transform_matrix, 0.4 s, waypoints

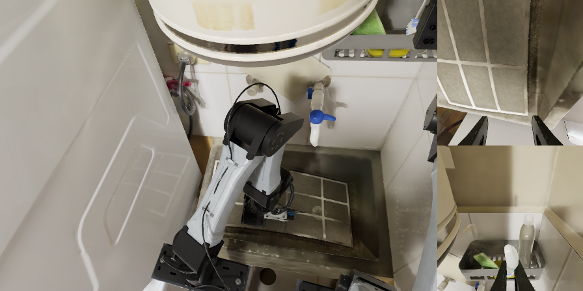R 355 -177 712, 100 9 -2, 9 -100 -1, 10. L 238 111 62, 17 29 -94, -97 -10 -20, 50. Camera -108 -26 969, 51 27 -82, 28 -95 -14
right matrix: 0.021 0.092 0.996 0.355 -0.008 -0.996 0.092 -0.177 1.000 -0.010 -0.020 0.712; gripper: 0.010
left matrix: 0.149 -0.975 0.166 0.238 -0.951 -0.095 0.295 0.111 -0.271 -0.202 -0.941 0.062; gripper: 0.050

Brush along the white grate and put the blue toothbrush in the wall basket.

right matrix: 0.014 0.092 0.996 0.357 -0.009 -0.996 0.093 -0.177 1.000 -0.010 -0.013 0.714; gripper: 0.000
left matrix: 0.148 -0.976 0.162 0.237 -0.950 -0.095 0.297 0.111 -0.274 -0.198 -0.941 0.062; gripper: 0.051
